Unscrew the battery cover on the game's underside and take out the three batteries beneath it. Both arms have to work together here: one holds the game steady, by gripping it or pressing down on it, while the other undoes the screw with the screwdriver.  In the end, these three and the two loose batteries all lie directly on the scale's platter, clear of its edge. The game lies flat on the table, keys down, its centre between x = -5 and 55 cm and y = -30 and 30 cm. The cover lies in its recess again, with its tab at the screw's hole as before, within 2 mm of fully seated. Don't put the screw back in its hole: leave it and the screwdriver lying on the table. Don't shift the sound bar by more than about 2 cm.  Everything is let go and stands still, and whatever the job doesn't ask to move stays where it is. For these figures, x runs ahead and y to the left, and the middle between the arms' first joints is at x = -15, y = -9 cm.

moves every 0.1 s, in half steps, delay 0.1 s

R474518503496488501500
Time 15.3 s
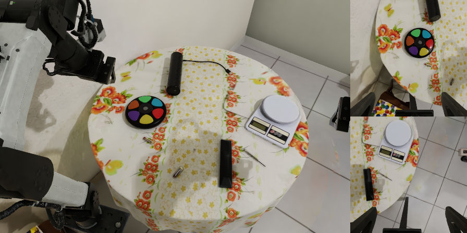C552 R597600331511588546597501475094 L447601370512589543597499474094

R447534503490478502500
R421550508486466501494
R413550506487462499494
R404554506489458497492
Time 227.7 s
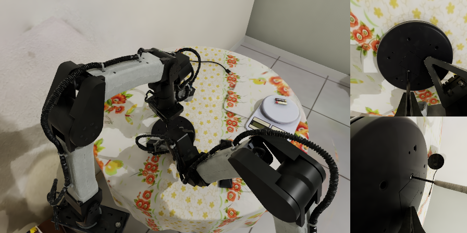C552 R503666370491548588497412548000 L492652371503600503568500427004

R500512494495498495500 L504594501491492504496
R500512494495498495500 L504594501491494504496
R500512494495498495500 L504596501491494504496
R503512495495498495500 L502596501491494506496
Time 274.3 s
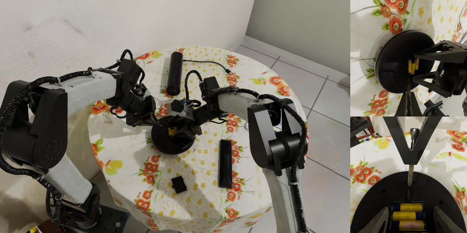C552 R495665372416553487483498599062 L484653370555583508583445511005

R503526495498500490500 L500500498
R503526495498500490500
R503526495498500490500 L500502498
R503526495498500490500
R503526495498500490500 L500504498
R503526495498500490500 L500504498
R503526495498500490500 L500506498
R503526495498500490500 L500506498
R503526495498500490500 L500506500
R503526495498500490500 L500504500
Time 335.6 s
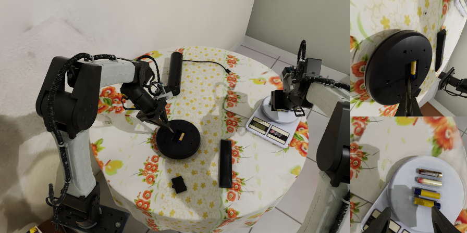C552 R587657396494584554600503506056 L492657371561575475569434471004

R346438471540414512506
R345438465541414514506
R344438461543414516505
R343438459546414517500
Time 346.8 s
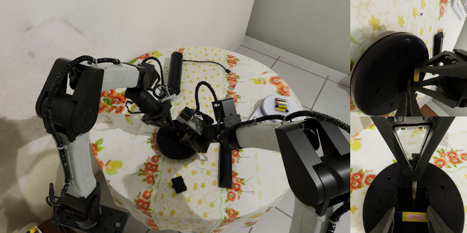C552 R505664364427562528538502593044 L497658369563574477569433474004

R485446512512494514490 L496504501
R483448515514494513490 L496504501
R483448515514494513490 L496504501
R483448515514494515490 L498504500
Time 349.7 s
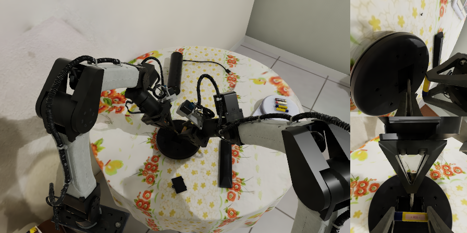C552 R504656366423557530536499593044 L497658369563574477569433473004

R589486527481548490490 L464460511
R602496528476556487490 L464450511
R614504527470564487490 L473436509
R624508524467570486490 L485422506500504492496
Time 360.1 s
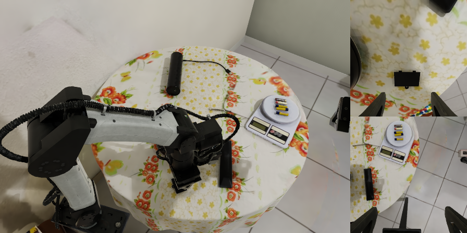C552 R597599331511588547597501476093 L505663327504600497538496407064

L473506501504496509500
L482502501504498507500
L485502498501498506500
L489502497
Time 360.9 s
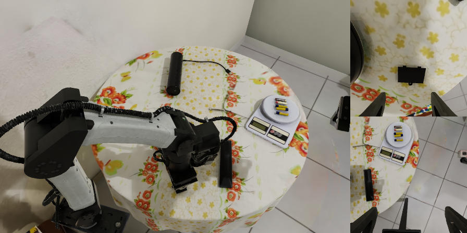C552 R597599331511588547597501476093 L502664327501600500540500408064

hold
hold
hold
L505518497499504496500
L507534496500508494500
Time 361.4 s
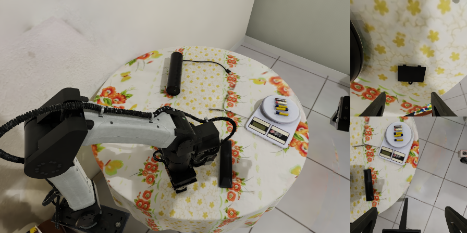C552 R597599331511588547597501476093 L501664327500600500540500408064

L512536497502508493500
L518532499502508491500
L523528502503508489500
L519532501502508491500
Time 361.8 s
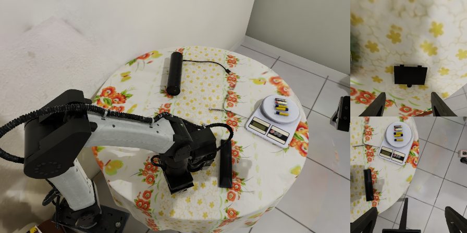C552 R597599331511588547597501476093 L500669326500600500538500408064

L516526500500506494500
L519524503500506494500
L520524505501506496500
L515524502499506496500
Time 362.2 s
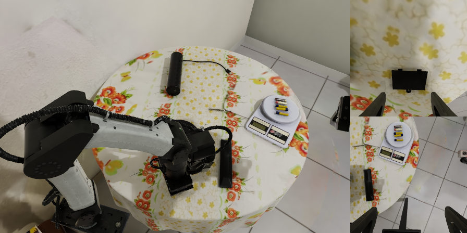C552 R597599331511588547597501476093 L500670325501600500537500407064

L510526499498504500500
L504528499
L503528497499504502500
L504524499
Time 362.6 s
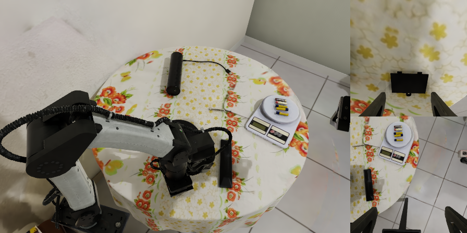C552 R597599331511588547597501476093 L499672325501600500537500407064

L509520502
L511518503
L509518504
L509518502
L509516502
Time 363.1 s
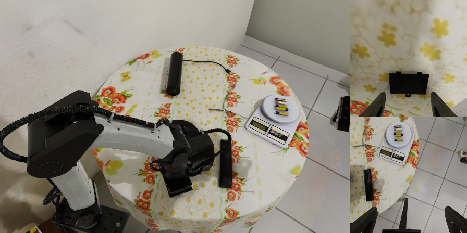C552 R597599331511588547597501476093 L499673325500600500537500407064

L507514502
L507508502
L504506501
L504502501
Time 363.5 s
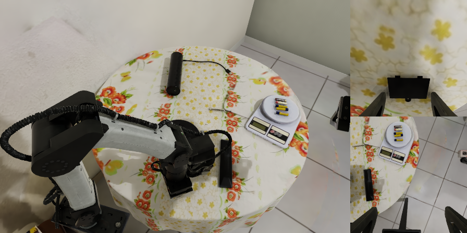C552 R597599331511588547597501476093 L499674325500600500536500407064

L504500501
hold
L504500501
L506500500500502498491
L506500500500502498491
L504500501500500498494
L504500501
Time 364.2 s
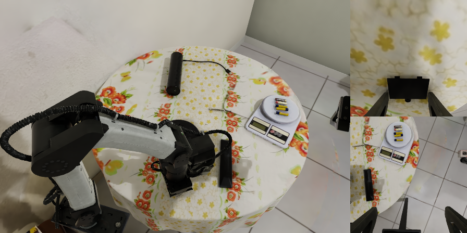C552 R597599331511588547597501476093 L500674325500600500535499406056

L504500501
hold
L504500501500500500486
L502500501500500500486
L502500501500500500492
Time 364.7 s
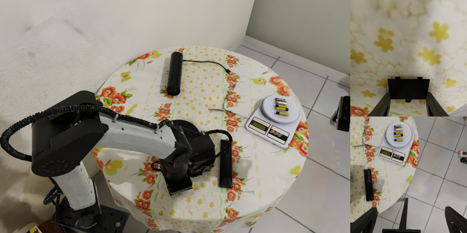C552 R597599331511588547597501476093 L500674325501600499535499406050

L502500501500500500492
L502500501500500500492
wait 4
L502488501
L502476501
L500454500
L496432499
L494416500499502502490
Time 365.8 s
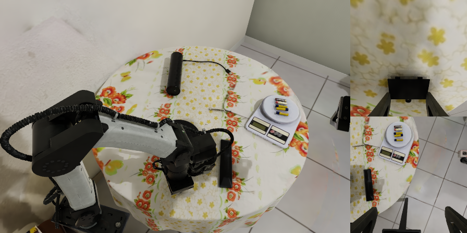C552 R597599331511588547597501476093 L501672326501600500535499406049

L490406501
L493418520500518502490
L491438539500532502490
L491454568499552504490
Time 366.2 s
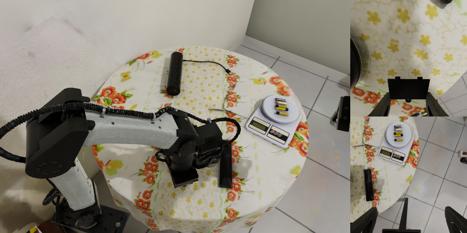C552 R597599331511588547597501476093 L504662327502600500531499405049

L490464591500564506490
L490474606500578508490
L484478607500586508490
L476480607500586506490
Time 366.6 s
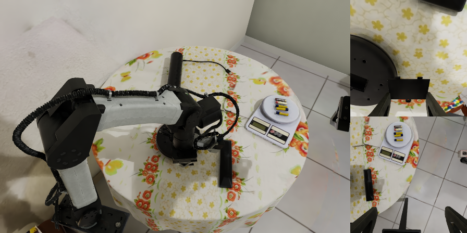C552 R597599331511588547597501476093 L506658343503600501504501400049

L469480607500584506490
L462484596498562507490
L460488586498542507490
L465504550496526507490
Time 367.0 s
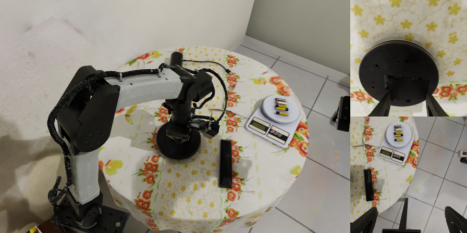C552 R597599331511588547597501476093 L503657365502600502470503405049

L472518521495516505490
L481514499495510505490
L484506496497506503490
L484504496
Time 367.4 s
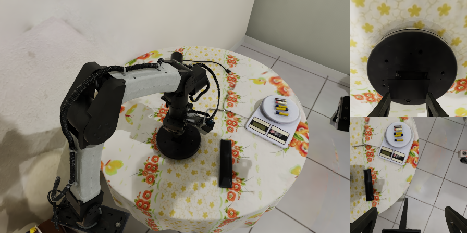C552 R597599331511588547597501476093 L502659368501600501464501407049

L484504496
L484502496
L484502496
L486502495
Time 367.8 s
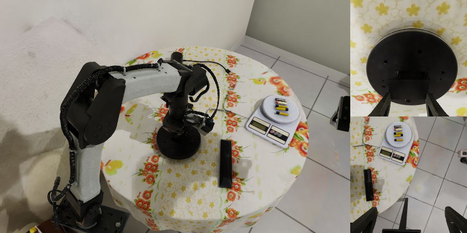C552 R597599331511588547597501476093 L501659368501600501462501407049

L489500497
L493498496
L497496497
L497496497
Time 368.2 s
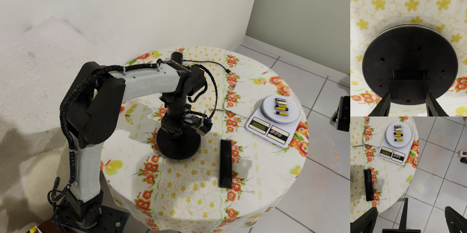C552 R597599331511588547597501476093 L500660368500600500463500407049

L499494496
L499494496
L499494496
L499494496
L500496498
L500496498
L500496500
L502496500
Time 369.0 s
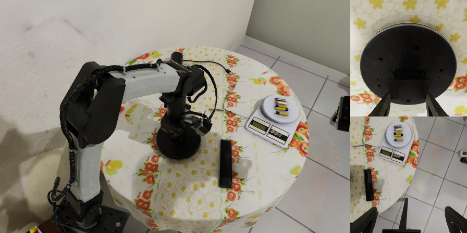C552 R597599331511588547597501476093 L499660367500600499463499407049

L502496500
L502496500
L502496500
L502496500
L502496500
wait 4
L496502501505500513490
L492502502509500527490
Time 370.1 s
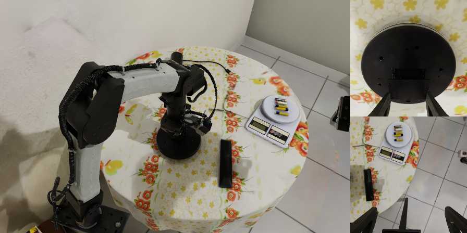C552 R597599331511588547597501476093 L499660367500600500463500407049

L487504507514500538490
L490506511517500543490
L486518512515498544490
L480526511513496542490
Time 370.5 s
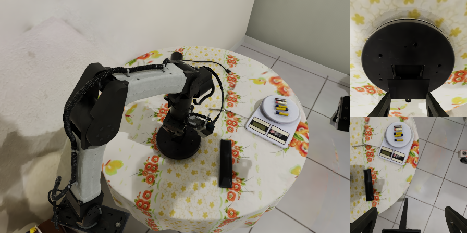C552 R597599331511588547597501476093 L499658367488599506462501408049

L482526511510496532490
L488524511508496523490
L492520510506498515490
L496520509503498512490
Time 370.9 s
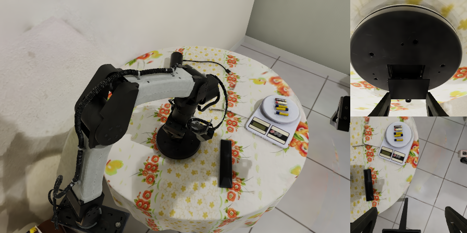C552 R597599331511588547597501476093 L497660367476597509463500407049

L498520507502500510490
L500520506502500510490
L500520506501500510490
L500520506501500510490
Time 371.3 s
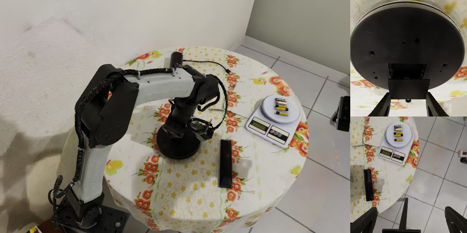C552 R597599331511588547597501476093 L497660367475596510463500407049

L501516506502500508490
L501506504
L503498503
L503498503
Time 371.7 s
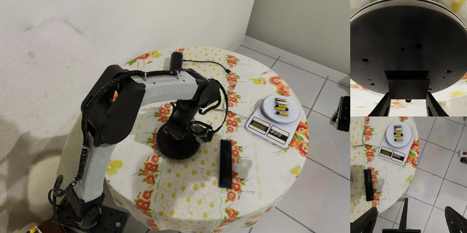C552 R597599331511588547597501476093 L497662368471595510463499407049

L503498503
hold
hold
hold
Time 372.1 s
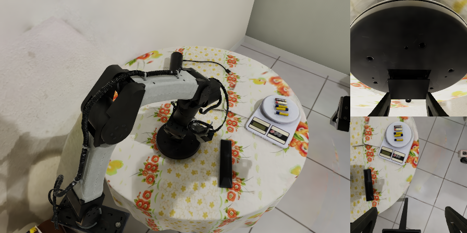C552 R597599331511588547597501476093 L497662368471595511463500407049

L500504498
L500504498
L500506498
L500508498
L500510498
L500510498
L500512498
L500512498
L500514498
L500514498
L500514498
L500514498
L503514497
L505512495
L509508494
L509506494
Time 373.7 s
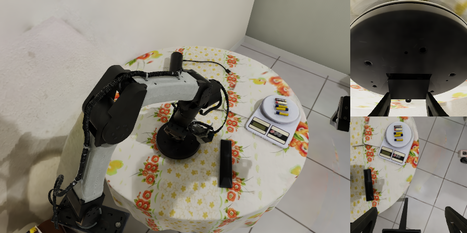C552 R597599331511588547597501476093 L498663368471595511463500407049

L511506495
L511506495
L513506495
L513506495
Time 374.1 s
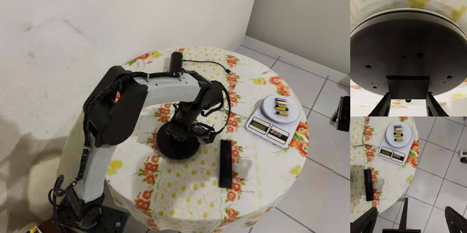C552 R597599331511588547597501476093 L498663367471595512463500407049

L510508498494500493490
L506508499492500485490
L506510499489500480490
L508512498487500474490
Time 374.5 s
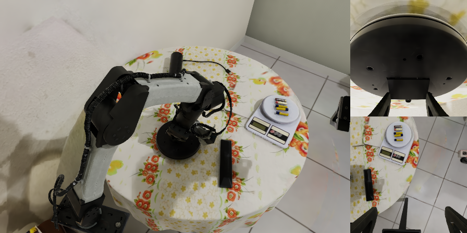C552 R597599331511588547597501476093 L499663367472595512462500407049

L508510498488500476490
L507510496491500480490
L507504496495502487490
L505502497495500489490
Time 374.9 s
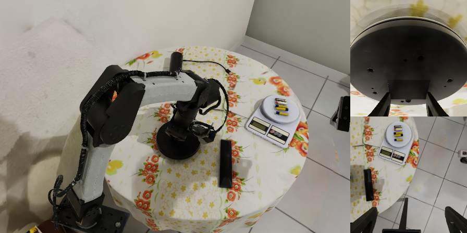C552 R597599331511588547597501476093 L499664367478597509463500407049

L505502497495500489490
L505502497495500489490
L505502497496500491490
L505502497496500493490
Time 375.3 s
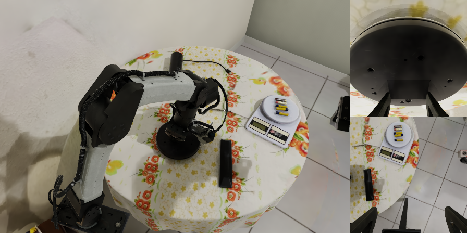C552 R597599331511588547597501476093 L499664367479597508463500407049

L505502497496502493490
L503500497496502493490
L502498500496500493490
L502498500499500494490
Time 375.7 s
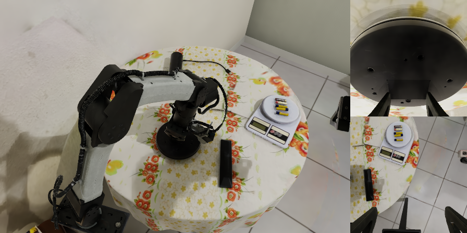C552 R597599331511588547597501476093 L499665367480598508463500407049

hold
L502496500499500496514
L502496500
L502496500
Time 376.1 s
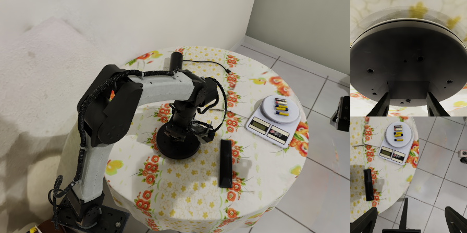C552 R597599331511588547597501476093 L499665367481598507463499407057

L499494502500500498491
L497492503500500500490
L497492503502500500494
L497492503
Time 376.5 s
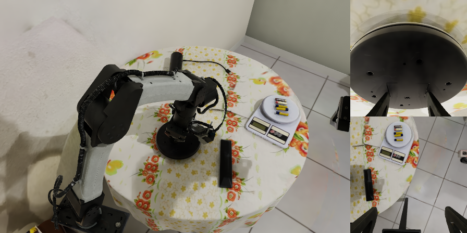C552 R597599331511588547597501476093 L500665367482598506463499407053

L498492500
L498492500
L498492500502500500507
L498494500502500500507
L498496500
hold
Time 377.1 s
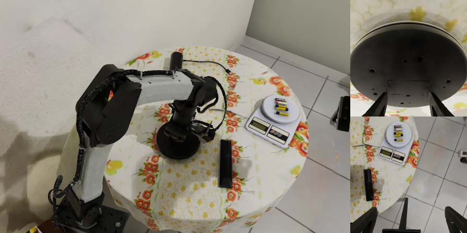C552 R597599331511588547597501476093 L500664367483598507463500407059

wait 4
L500494500
L500488500
L498476500497500495500
L498466500495502487500
L498454500489502474500
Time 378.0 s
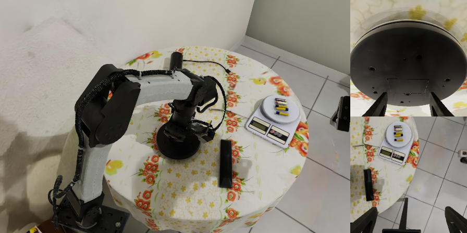C552 R597599331511588547597501476093 L499663367484598507463500407059

L501448496485502465500
L504464491484502471500
L506484484485504483500
L509502479488506493500
